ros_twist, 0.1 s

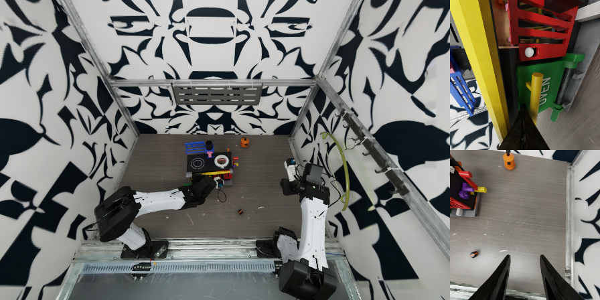R 235 -343 207, 59 6 -80, 15 -99 3, 45. L 319 72 130, 88 10 -46, -47 0 -89, 0. Camera -129 -46 891, 63 -2 -77, -1 -100 1

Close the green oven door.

right_twist: {linear: {x: 0.019, y: 0.120, z: -0.023}, angular: {x: -0.33, y: 0.17, z: 1.21}}
right_gripper: {position: 0.045}
left_twist: {linear: {x: -0.057, y: -0.043, z: 0.074}, angular: {x: -0.10, y: -0.08, z: -0.17}}
left_gripper: {position: 0.000}
